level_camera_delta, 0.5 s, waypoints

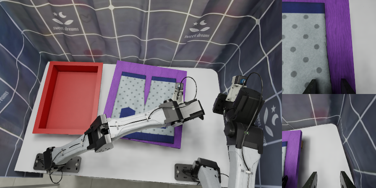R 333 667 284, 18 66 73, 97 0 -24, 36. L 173 812 307, 17 79 59, 98 -9 -17, 36. Camera 920, 2 91 40, 100 -2 0

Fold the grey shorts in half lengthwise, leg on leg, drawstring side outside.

R500499500500500500499 L495506508499498502499
